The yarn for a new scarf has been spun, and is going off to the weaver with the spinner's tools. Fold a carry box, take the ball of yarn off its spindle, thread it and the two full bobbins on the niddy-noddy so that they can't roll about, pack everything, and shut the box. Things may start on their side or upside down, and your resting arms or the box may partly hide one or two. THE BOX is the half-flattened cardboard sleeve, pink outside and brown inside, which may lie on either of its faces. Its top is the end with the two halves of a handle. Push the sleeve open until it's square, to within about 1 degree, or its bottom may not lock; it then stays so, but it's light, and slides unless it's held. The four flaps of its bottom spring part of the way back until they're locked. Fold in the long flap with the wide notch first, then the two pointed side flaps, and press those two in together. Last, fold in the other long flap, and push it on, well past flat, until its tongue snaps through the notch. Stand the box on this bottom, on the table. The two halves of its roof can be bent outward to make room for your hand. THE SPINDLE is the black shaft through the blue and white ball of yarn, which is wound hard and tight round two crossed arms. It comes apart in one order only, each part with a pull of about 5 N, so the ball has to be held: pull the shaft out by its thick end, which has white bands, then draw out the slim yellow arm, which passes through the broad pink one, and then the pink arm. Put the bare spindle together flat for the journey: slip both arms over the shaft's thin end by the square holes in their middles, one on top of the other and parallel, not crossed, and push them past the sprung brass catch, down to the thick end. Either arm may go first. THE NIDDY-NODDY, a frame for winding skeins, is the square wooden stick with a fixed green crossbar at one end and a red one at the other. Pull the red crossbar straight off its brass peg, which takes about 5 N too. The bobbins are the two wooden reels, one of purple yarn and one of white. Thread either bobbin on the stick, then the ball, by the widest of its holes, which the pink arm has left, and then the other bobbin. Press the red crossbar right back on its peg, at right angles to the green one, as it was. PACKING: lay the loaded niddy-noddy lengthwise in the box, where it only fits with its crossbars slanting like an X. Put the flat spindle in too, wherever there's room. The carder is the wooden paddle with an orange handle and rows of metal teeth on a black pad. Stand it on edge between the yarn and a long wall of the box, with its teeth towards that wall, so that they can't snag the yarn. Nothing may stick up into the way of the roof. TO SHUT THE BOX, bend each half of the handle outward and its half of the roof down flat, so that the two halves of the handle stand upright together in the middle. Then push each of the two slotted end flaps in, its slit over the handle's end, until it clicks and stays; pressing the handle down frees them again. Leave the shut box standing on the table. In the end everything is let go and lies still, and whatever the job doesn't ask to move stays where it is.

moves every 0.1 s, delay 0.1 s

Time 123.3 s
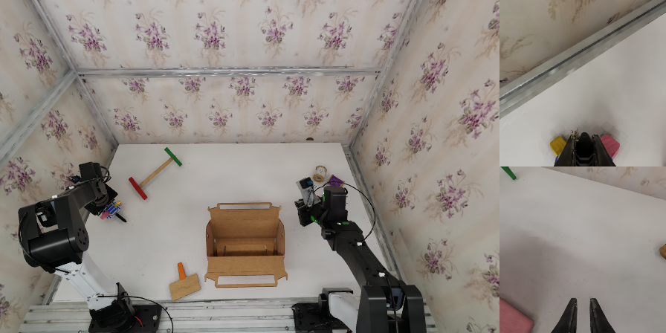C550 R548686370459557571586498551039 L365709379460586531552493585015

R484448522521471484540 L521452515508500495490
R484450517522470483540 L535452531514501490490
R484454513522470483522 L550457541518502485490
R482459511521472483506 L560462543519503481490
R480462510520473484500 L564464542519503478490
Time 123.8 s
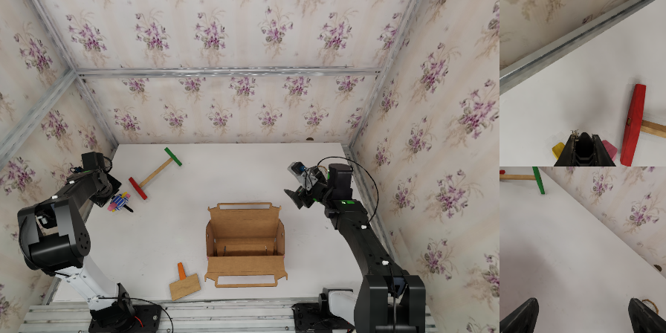C550 R542666379444545570561465571086 L377699388472586542553478582016

R473468511519476485500 L566462540518503476490
R466472512518477486500 L567459539518503475490
R452481512515480488500 L570458536516503474490
R445487513513483490500 L572458532514503473490
R439491513511487492500 L574457528512504472490
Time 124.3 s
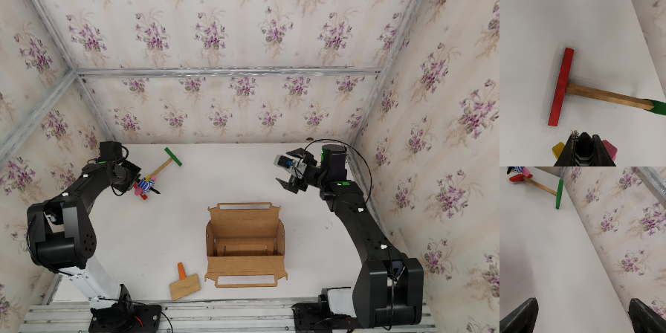C550 R527656383432540561532442575086 L401691400497583556548452573016

R440491515512492493500 L576457524510505471490
R438488514513494495500 L577457519508506471490
R437485512514496496500 L578458515506507470490
R435484508514496497500 L579458510504508470490
R434484505514497498500 L579458506502509470490
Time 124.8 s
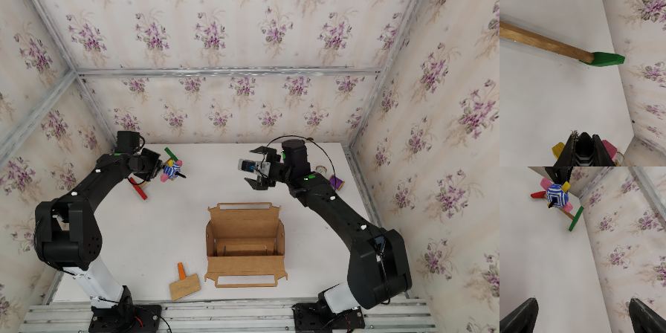C550 R500655384425539553515431571086 L428680406527574561535433566016

R451486505511499499500 L579457501500510470490
R468488507509501500500 L579454498499511470490
R487489510506504501500 L578453492497511471490
R497490512505505501500 L578452488496512471490
R499491511504504501500 L556462490497509478490
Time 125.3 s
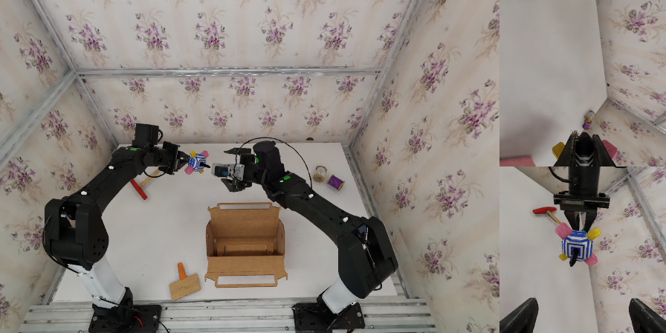C550 R486653382423535553512426566086 L456669404555563554521427565016

R498493509503503500500 L534471495499506485490
R498494508502502500500 L516479501500503491490
R498494508 L509480504502501494490
R498496506 L508481504503501495490
R499499503 L508481503503501495490
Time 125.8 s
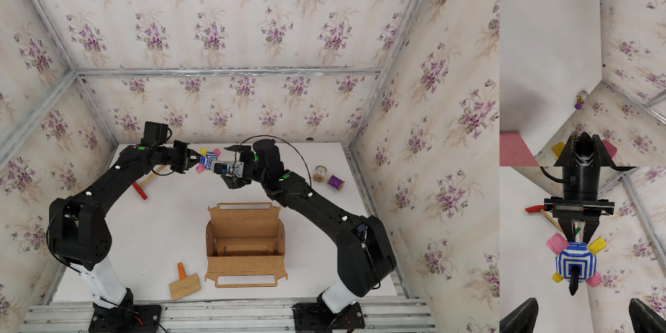C550 R486651384424533555513424564086 L463666402563560549516428567016

L507483503503501496490
L505487503503501497490
L503493502
L501498501
hold
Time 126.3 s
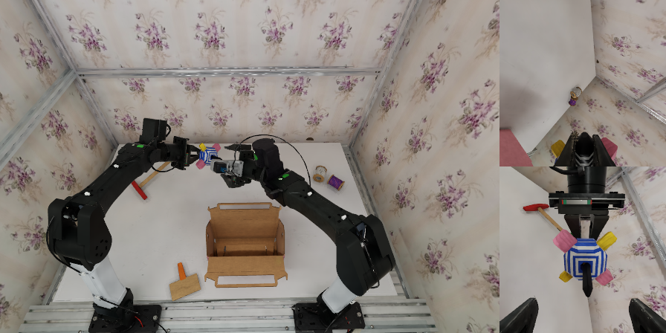C550 R486651385424533556514424564086 L464662403566556550513425565016

hold
hold
R487502508500502499500
R478504514499503498500
R473505518499504498500
R484507513498504498500
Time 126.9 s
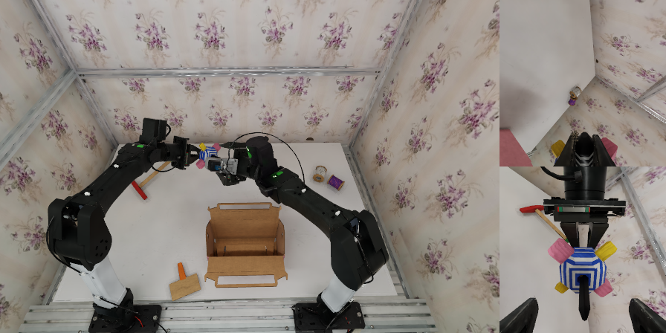C550 R479651388424533556513423563086 L465662403566556551513425565016

R491508511498504498500
R493507511498504499500
R491506511498503500500
R494507507497502500500
R496507506497502500500
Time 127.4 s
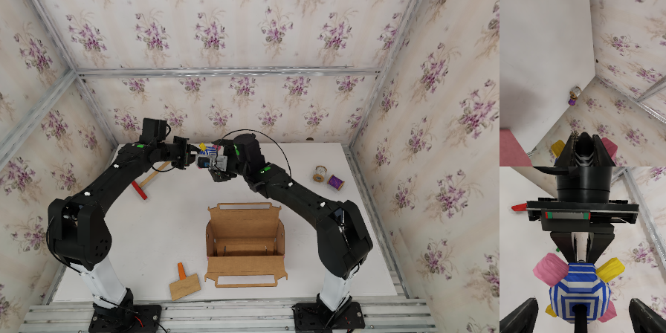C550 R474653392427535558512423562086 L465662403566556551513425565016

R496504506498502501500
R495504506
R494506506497502501500
R494505506
R494503507
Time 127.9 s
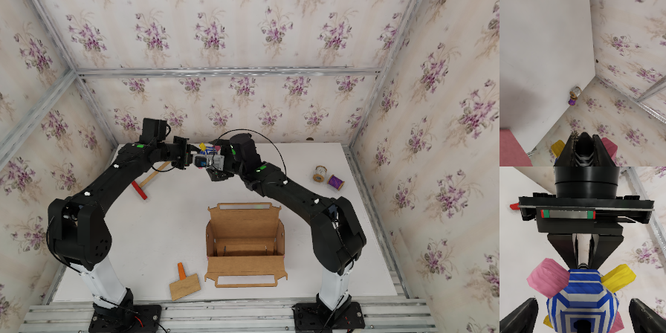C550 R472655394427536558513423563086 L465662403566556551513425565016

R496503504
R499503502
R500503501
R501502501
R501502501
R501502501
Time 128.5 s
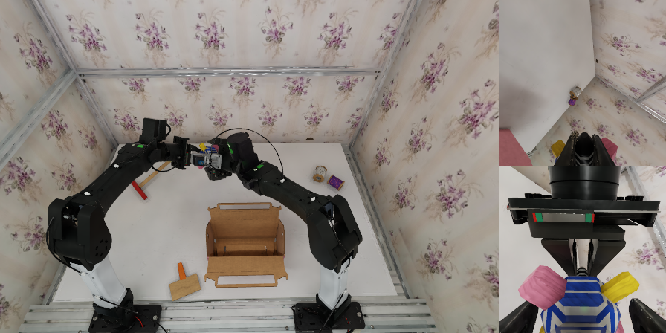C550 R471655395427535559513423563086 L465662403566556551513425565016

R501502501
hold
hold
hold
hold
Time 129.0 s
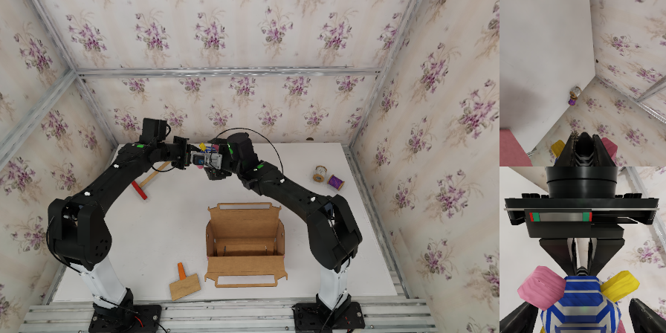C550 R471655395427536559515424564086 L465662403566556551513425565016

hold
hold
R500501500500500499460
R500501500500500499460
R500500500500499499460
R500499500501499500460
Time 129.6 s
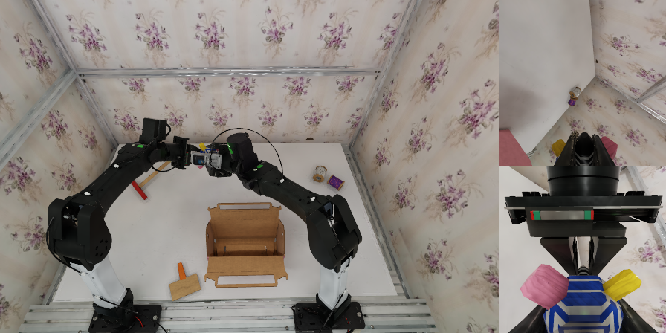C550 R471656395428536559514425564060 L464662403566556551513425565016

R500500500501499500460
R500499499501499500460
hold
hold
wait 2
R500496499 L496504502499499501490
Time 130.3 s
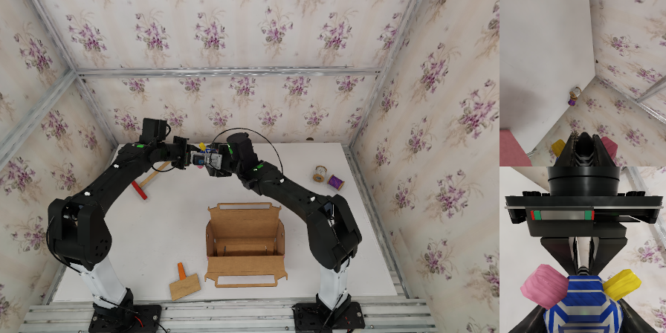C550 R471656395428536559514424564060 L464662403566556551513425565016

R500493499502500501490 L492506504499497502490
R501489499 L489509507499495503490
R502486499503500502490 L487512508499494504490
R507484494502500502490 L483513512499495503490
R511481490502500503490 L481514515498496502490
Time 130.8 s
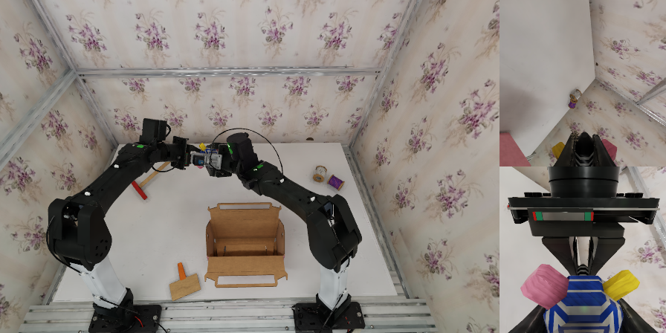C550 R471656395428536559514424564060 L463663404564556552513425565016

R514479484502500503490 L478516517498497502490
R518475481503500503490 L473516522499496503490
R519468480504500503490 L470510523501496503490
R517467481504499504490 L476503521502497503490
R513469483504498504490 L486501515503499502490
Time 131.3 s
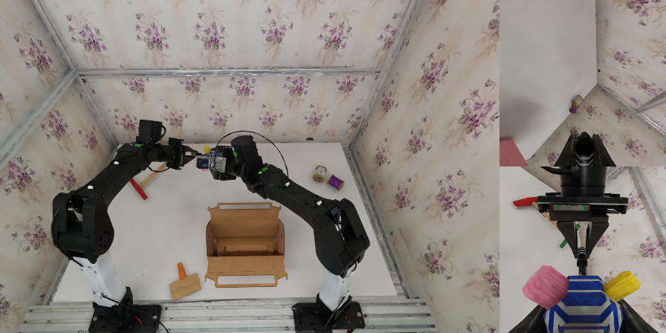C550 R475655391429538559514424564060 L456668409562558552511427567016

R510475487503498504490 L492501510
R508479488503498503490 L493502508
R508481488503499503490 L493501509
R510482487502499503490 L492501510
R511481487502499503490 L491499511
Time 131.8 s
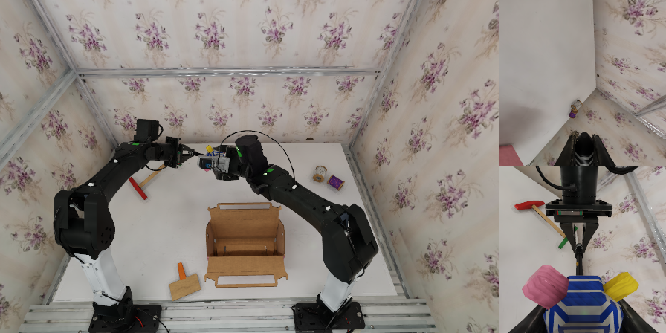C550 R477652389428536559514424564060 L453670411561559553512427567016

R511481488503499503490 L492497510
R509483491502499502490 L495496507
R508485493 L498495505
R506486495 L500495503
R506485495502500502490 L500495503
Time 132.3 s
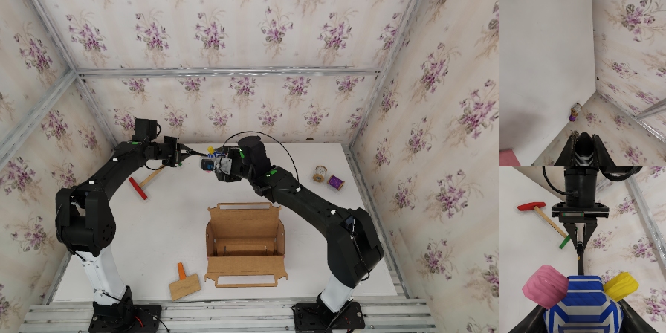C550 R479651387428536559513424564060 L452671413561559554512427567016

R506484496503500503490 L500495503
R506484496503500503490 L500495503
R505485496503500503490 L499496502
R503489497 L499498501
R500496499
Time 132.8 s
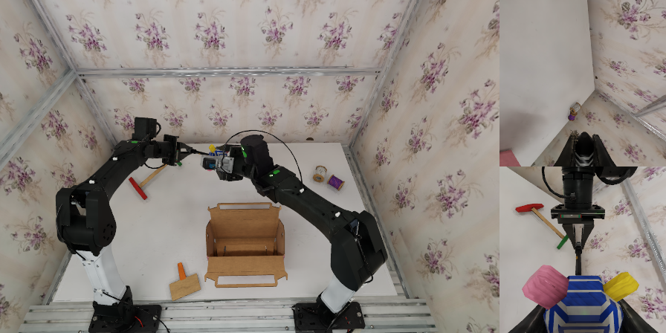C550 R480647386427533560515423562060 L452670414562557554512425565016

hold
R499503501 L500502499
R499502501
hold
hold
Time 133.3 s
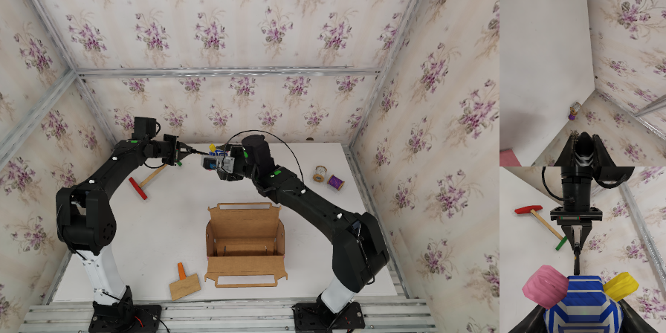C550 R480647386427533560515423561060 L452670414562558554512426566016

hold
R500502501
R500503501
R500503501
R500503501
R500502501
R500502501
R500502500
R500502500
R500502501
hold
R518502496490507504490 L502503500507508507490
R535501491480515508490 L504507499514516513490
R541500488478517509490 L506510499520523519490
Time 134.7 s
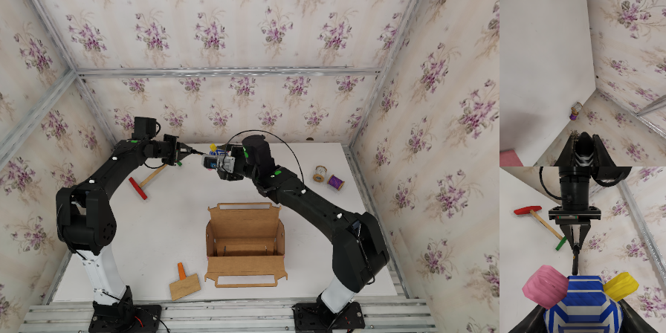C550 R483649386428536560520428566060 L452670414562558553519424562016

R539491486482517509490 L508512498523527521490
R525489489489511506490 L510512497525529522490
R514496493493507503490 L511511496527531522490
R507502496496504500490 L511509496528531522490
R506501497497503499490 L511510496528532521490
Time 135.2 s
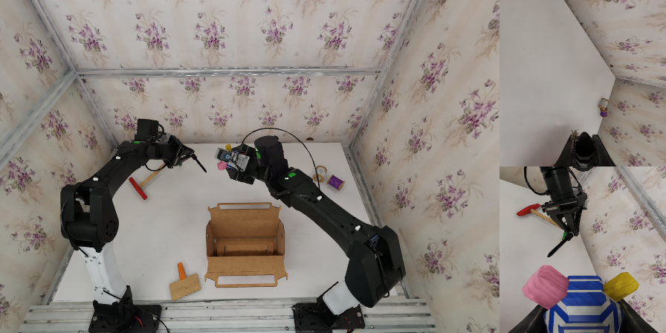C550 R492647383433539563534440573060 L453674414564559550553420527016

R505499498 L513511495528532521490
R505498498 L514512495529532520490
R504496498 L515511494529532520490
R503494499 L516510493530533519490
R502493499 L517512493530533519490
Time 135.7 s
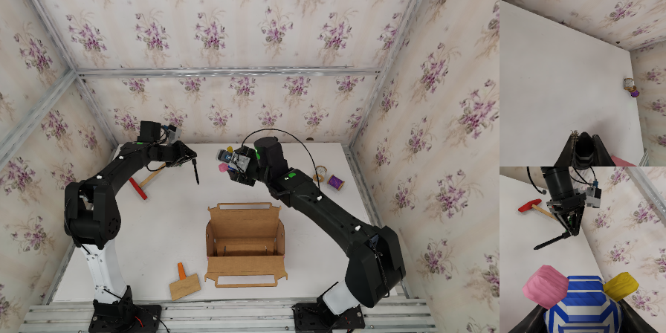C550 R493648382435542563535442574060 L455678413566559546573435479016

R500493499 L516513492529532518490
R500495500 L516514492529531516490
R499497500 L516513492528530515490
R499497500 L517515492527529514490
R499497500 L517516491526528514490
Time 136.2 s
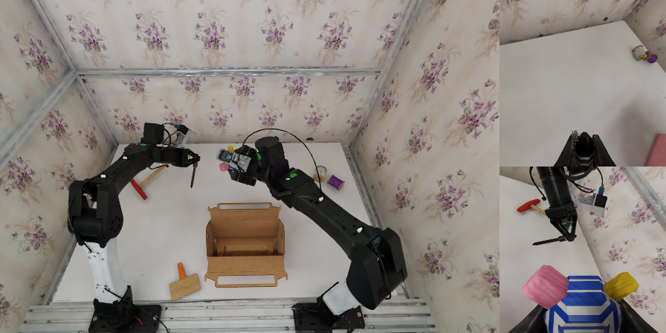C550 R493647382435541564535442573060 L458680413569559542569464437016

R499497500 L518517491525527513490
R499497500 L518516491524526513490
R499497500 L517515492523525511490
R499497500 L517516491521524511490
R499497500 L523519491529531514490
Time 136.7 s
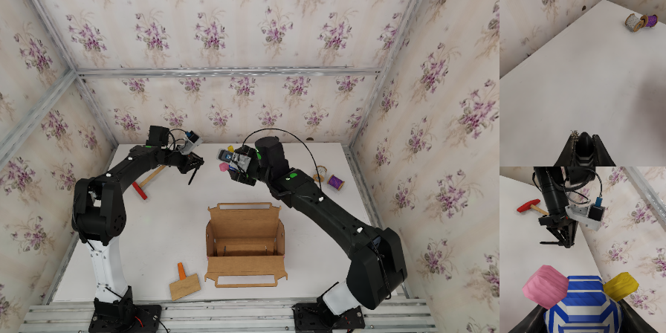C550 R493647382435541564535441573060 L461684412571558538551495414016

L531523490536539518490
L546527491541543519490
L558527494543544519490
L566522497542541516490
L568516499540537513490
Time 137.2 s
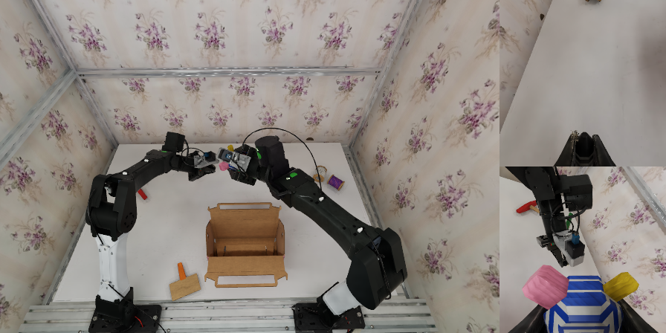C550 R493647382435541564535441573060 L478695409575560527502539408016

L566516498538532512490
L565518497537530511490
L565521493536528510490
L565522490535527509490
L556525491530522508490
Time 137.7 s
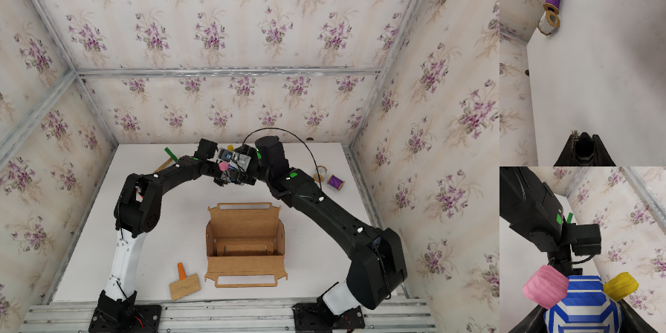C550 R493647382435541564535441573060 L504703405578559521463570440016

L547526494525518506490
L532530500517511504490
L521534504511506502490
L512524504507502501490
L507512503504501500490
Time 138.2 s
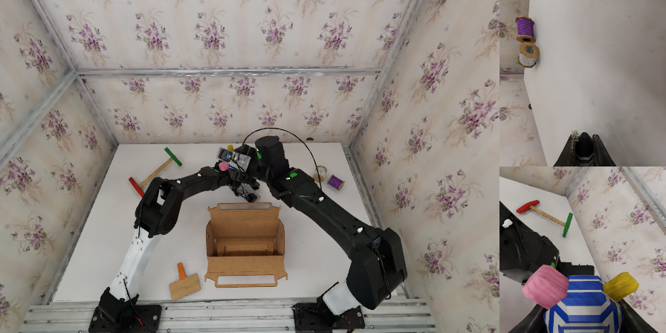C550 R493647382435541564535441573060 L516716403578560519450577461016

L505500502504500499490
L505497501
L504498500
L503500499
L503501498
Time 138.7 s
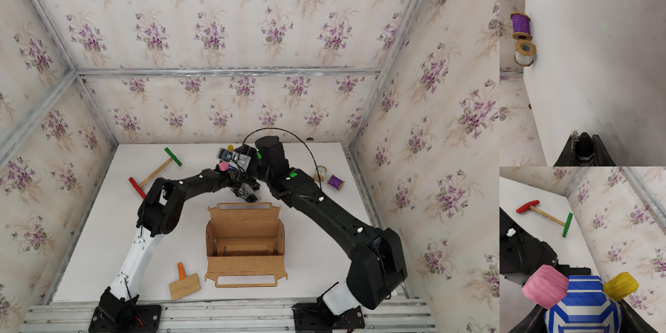C550 R493647382435541564535441573060 L517716405578558521451579463016

L502502497
L502502496
L501503496
L500503497
L499502498
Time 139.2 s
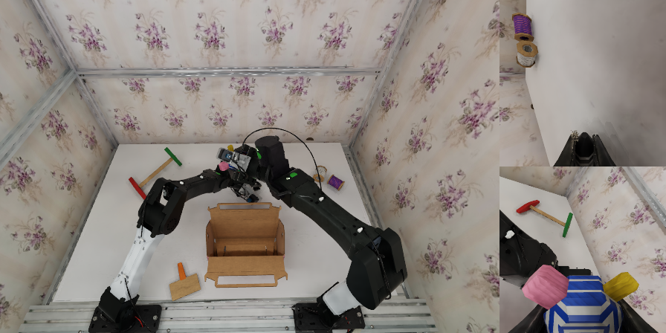C550 R493647382435541564535441573060 L518716404579558521451579464016

hold
hold
hold
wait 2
L499499500499500500520
L499499500499500500520
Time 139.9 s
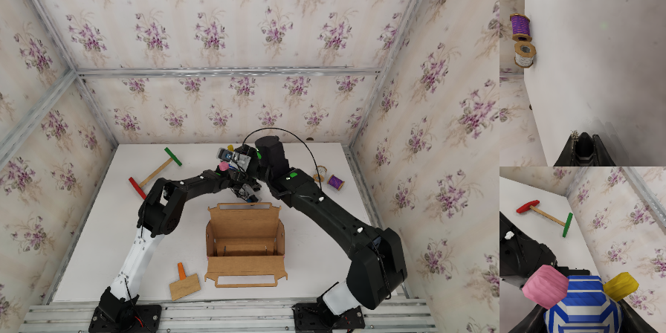C550 R493647382435541564535441573060 L518716404578558521451579464017

L499499500499500500517
hold
hold
hold
R505496506495505511490 L489483497
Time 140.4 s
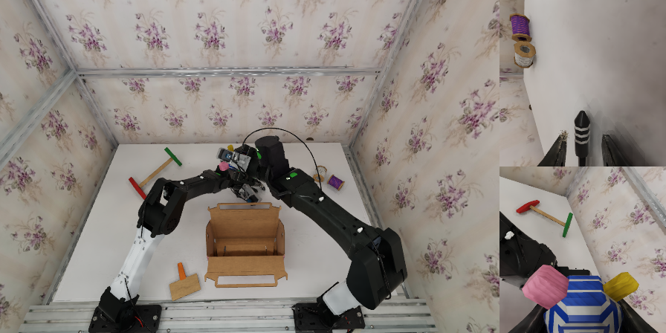C550 R493647382435541564535441573060 L517716404578559521450579464034

R511492512490509521490 L479467494
R516488517486513530490 L476457491
R520489518483514535490 L474449495
R519490514482512537490 L482458498504501498500
R518489512482510538490 L489476496502502499500
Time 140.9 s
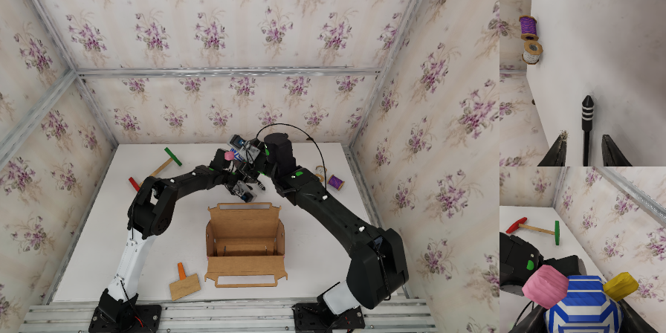C550 R499643389436531570560465572060 L510705403578559522451579462034

R517490512483508538490 L495492494
R516491512484507537490 L497498494
R515497516484506538490 L497493496493498497511
R515502519483505539490 L497488498487494493511
R515515528482504542490 L496482499478488489506
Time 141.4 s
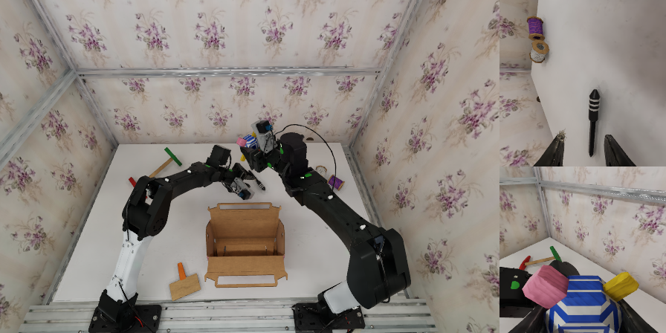C550 R507639394435516574576508565060 L510704401578559521452577458044

R513531537480504543490 L495476501472484487500
R513548539479502543490 L495471502468482485500
R514555535480500543490 L496466503467481484500
R518550525483499543490 L497461504466481484500
R520543518486498542490 L497458504466481484500
